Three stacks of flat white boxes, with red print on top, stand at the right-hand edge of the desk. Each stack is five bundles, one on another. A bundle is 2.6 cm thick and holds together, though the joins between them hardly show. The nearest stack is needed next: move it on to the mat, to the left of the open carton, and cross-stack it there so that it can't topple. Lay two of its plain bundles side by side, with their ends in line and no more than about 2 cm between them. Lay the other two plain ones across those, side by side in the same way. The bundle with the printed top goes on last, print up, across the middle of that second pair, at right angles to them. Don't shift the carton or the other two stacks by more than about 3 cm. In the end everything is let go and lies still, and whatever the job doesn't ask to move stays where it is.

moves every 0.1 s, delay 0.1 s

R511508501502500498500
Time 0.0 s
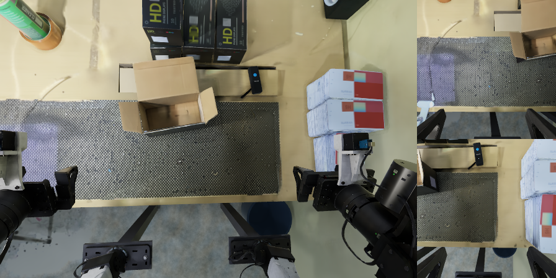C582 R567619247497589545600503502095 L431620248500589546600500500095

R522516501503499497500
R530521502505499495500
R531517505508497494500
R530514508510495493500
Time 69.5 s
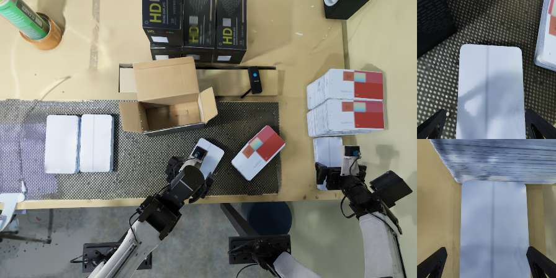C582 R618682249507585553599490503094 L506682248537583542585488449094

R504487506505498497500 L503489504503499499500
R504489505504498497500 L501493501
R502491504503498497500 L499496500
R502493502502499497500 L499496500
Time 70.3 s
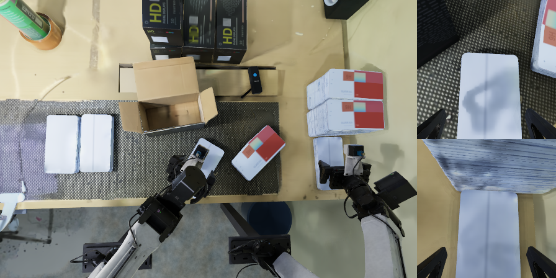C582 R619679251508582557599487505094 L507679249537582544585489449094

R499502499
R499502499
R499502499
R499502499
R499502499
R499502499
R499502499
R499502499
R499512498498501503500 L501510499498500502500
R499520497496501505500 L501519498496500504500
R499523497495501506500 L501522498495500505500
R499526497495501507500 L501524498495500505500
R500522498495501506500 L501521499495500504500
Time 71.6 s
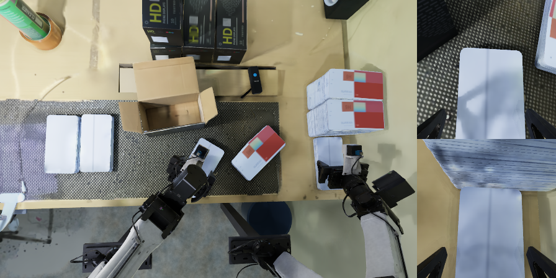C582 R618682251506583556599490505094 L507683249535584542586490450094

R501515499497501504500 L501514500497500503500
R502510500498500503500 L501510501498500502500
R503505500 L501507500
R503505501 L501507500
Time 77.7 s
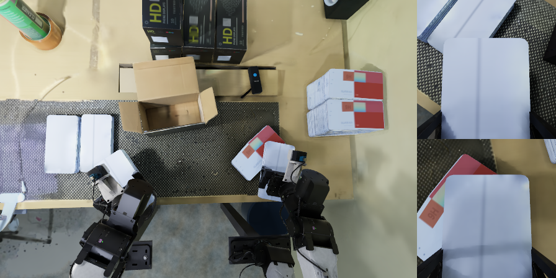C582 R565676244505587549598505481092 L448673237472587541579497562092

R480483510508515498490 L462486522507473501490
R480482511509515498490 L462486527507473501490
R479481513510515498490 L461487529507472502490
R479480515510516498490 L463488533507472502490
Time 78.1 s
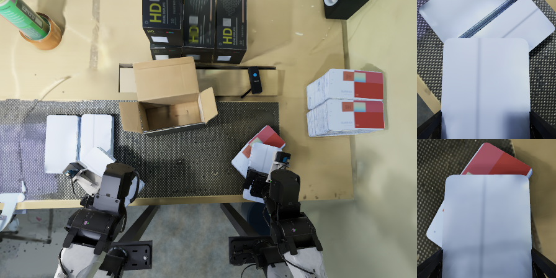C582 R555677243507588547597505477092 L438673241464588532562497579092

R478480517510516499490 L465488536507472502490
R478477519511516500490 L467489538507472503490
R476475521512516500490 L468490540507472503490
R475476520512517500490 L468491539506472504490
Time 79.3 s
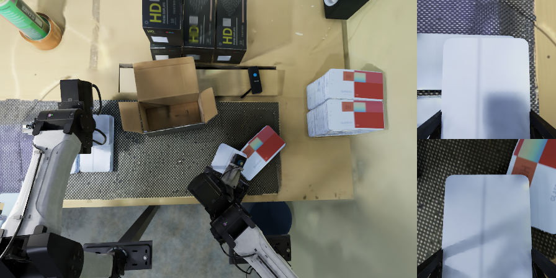C582 R524680242516588545590505457092 L414677275453588505499494600092

R462492516511509502490 L487500506498499505490
R462497514509506501490 L490492502500500506490
R467500512507506501490 L490488502501500506490
R477497512507505500490 L490489501501500506490
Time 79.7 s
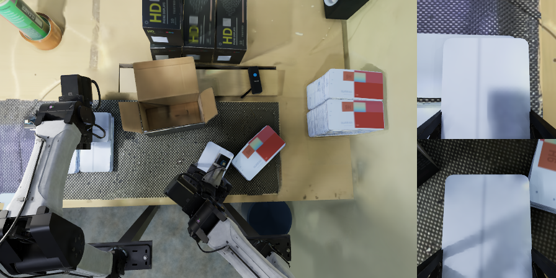C582 R513683243519587546588506453092 L412681276454589502498497600092

R487496513506504499490 L490495501500499505490
R492496514506503498490 L492500501499499505490
R495499513505503496490 L493504501498499503490
R496495512505502497490 L495506500497500503490
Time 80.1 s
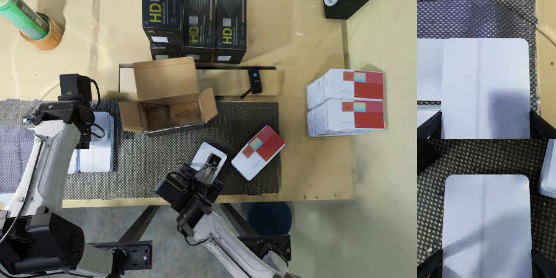C582 R509687244522587544587503451092 L411680277451587502499497600092

R496496511505502497490 L496507499497500502490
R496498509504501497490 L496506499497500502490
R496501509503501497490 L496506499
R497504507502500497490 L496507499498499502490
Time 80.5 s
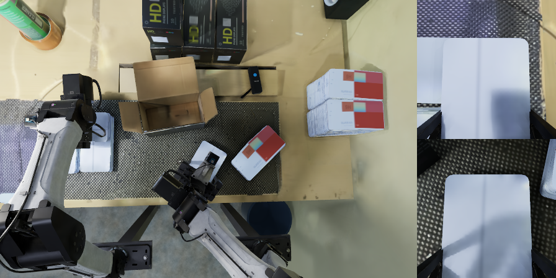C582 R509688245524586545586502450092 L411682277451587500499500600092

R498506505501500496490 L496509499497499502490
R499508503500500496490 L496511499497499502490
R499508503500500496490 L496510498497499502490
R501508501499500496490 L496510498
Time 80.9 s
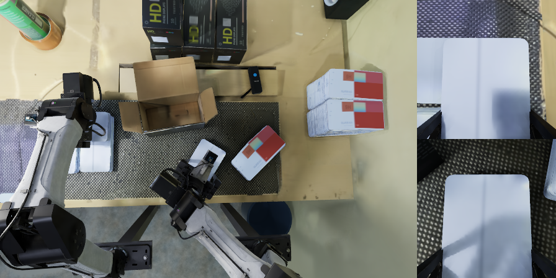C582 R508688246525585546586502449092 L411682277451587499499500600092

R501507500499499497490 L496510498
R502507500499499497490 L496510497
R502507500499499497490 L496510497
R502508500500500497490 L496510497
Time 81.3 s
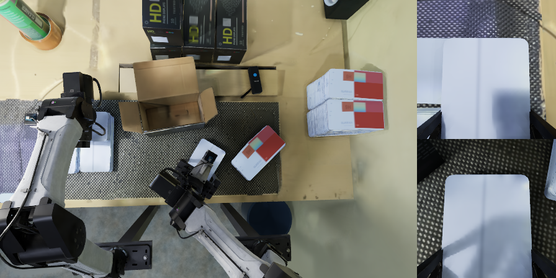C582 R508688246525585546586502449092 L411682277451587499499501600092

R502507500500500497490 L497510497
R502507500499500497490 L497510497
R502507500499499497490 L497510497
R502507500499499497490 L497509497
R502507500499499497490 L498510496
R502507500499500497490 L498510496
R502507500499500497490 L498510496
R501504500500500498514 L499505498499500500514
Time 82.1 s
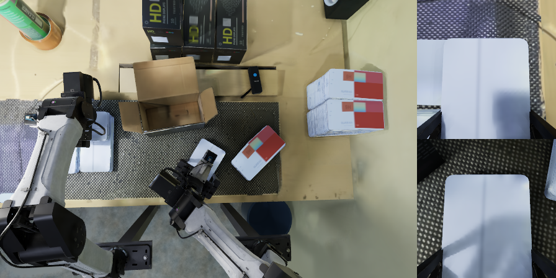C582 R508688246526585546586502449092 L410682277450587499499501600092

R500500500500500500500 L500500500
R500487500503500504500 L500487500503500500500
R500470502507500507500 L502470501508500499500
R500452504512500511500 L503451501513500499500
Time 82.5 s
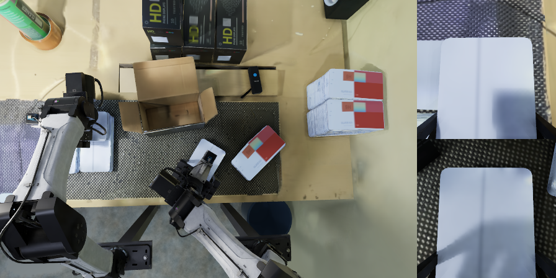C582 R508689245525586544586501449094 L409684277449586497499503600094

R499439507516500514500 L503437501517500499500
R513448506512499510500 L512446490515508499500
R527461504508499504500 L522464478511517498500
R539473502504498499500 L531482469506524498500
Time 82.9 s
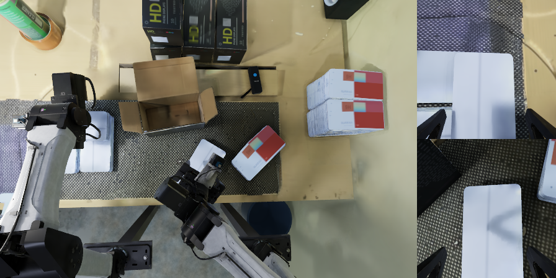C582 R508675245513585552585517450094 L409672275447585507501492600094

R543477502502496497500 L536487475507528498500
R542475501502495496500 L539487482508530497500
R540474501502494497500 L539486483509531496500
R540474500502493496500 L539486483509531496500
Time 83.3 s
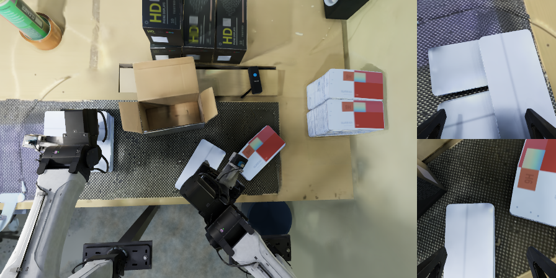C582 R522671245513585551585517450094 L418672262449584518524494597094

R541476499501493496500 L540487481508531495500
R541477499501493496500 L541488481508532495500
R541477499501493496500 L542490482507532495500
R540478498501492495500 L543492483507532495500
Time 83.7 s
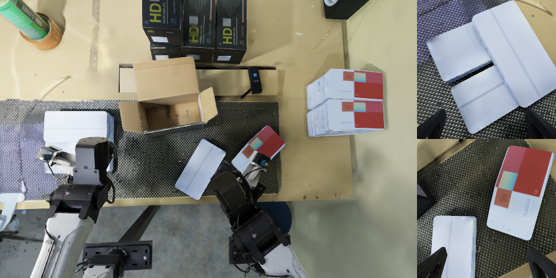C582 R535665246513585550587515452094 L427671253456583534550491586094

R540478497501492495500 L545493485506532495500
R540479497501491495500 L547493486506532495500
R540480497501491495500 L548493488506532495500
R539480496501491495500 L549494490505532495500
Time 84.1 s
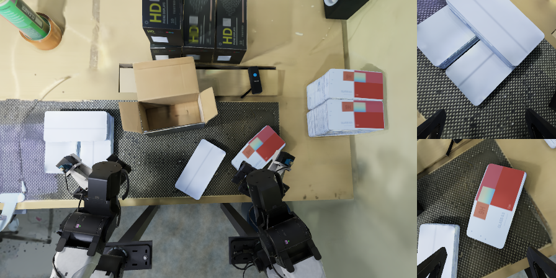C582 R549661245513586549588513454094 L438671247467582546572490569094

R537479496501490495500 L550495492505532495500
R537477497502490496500 L552496494505532495500
R537475499503490496500 L553496496505531495500
R537471501504489496500 L555495499505531494500
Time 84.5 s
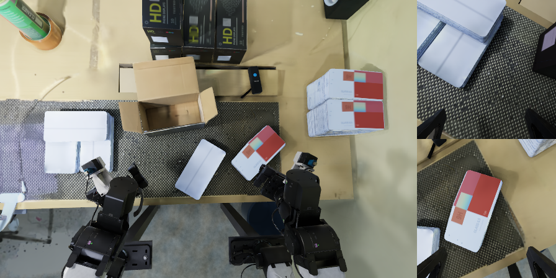C582 R562659243513588545589510456094 L450672243481582554589491545094

R536469502505489495500 L556494502505531494500
R536470502505489495500 L557495504505531494500
R536472502504489494500 L559496505505532494500
R538474501504489494500 L560497505505532494500
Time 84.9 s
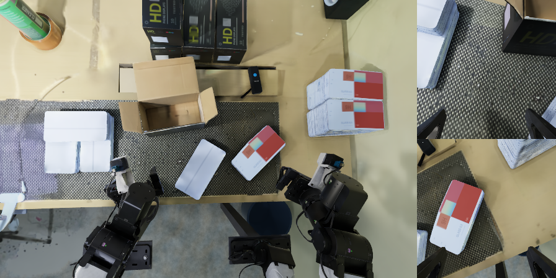C582 R576655242512588545591509459094 L464674244496582557598492519094

R538474501504489494500 L561495505505533493500
R538474501504489494500 L562493505505533492500
R538473501503489493500 L563490505505533492500
R538474501503489493500 L566487506506533491500
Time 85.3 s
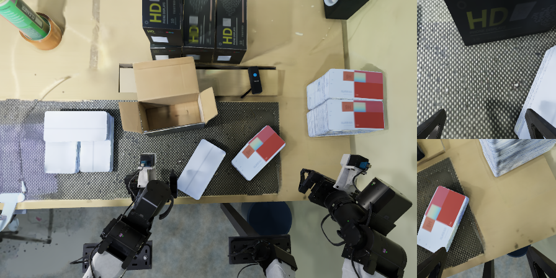C582 R589651241510589545592508462094 L477678245509583555600494492094

R538474500503490493500 L568483507507534490500
R525478501503491494500 L554479507507526489500
R523478501503491494500 L550480506506522490500
R522479500503492494500 L547481505504518491500
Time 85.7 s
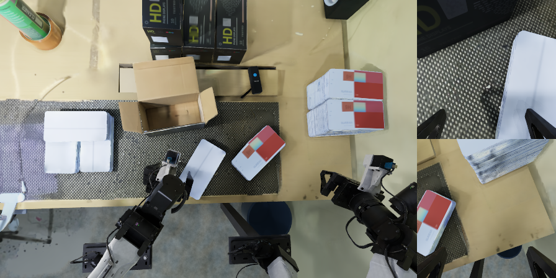C582 R600648240509589545594507467094 L489681246522583551595494469094

R525478500503494494500 L548483504503517491500
R519481500503495494500 L539482502503513491500
R515482501503495494500 L534482501503511491500
R513482501503496494500 L532482501503510491500
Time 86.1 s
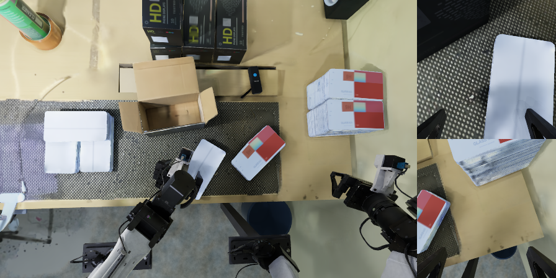C582 R606647240508589545596506471094 L496682247526584547591494460094

R515481501503497494500 L532483502502509491500
R515482501503497494500 L531483502502509491500
R514483501503497495500 L530482501502508491500
R513483501503497495500 L529482500502508491500
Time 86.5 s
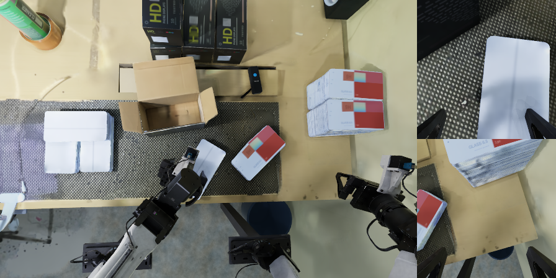C582 R610646239508589545596505473094 L500683248527585546590495457094

R512483501503497495500 L529483500502508491500
R511483501503498495500 L527483500501508491500
R508484501503498495500 L525482500502507491500
R506485502503498495500 L523481500502507490500
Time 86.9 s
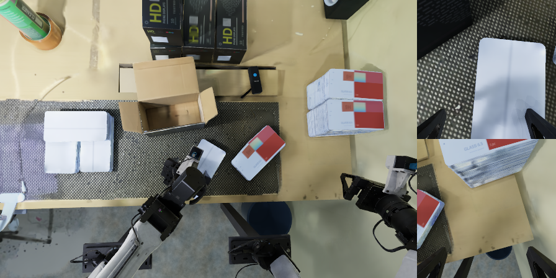C582 R612645239507589545596505474094 L502684248527585545589495455094

R505485502503499495500 L522481499502507490500
R505485502503499495500 L521481499502507490500
R505485502503499495500 L521481499502506491500
R505485502503499495500 L520481499502506491500
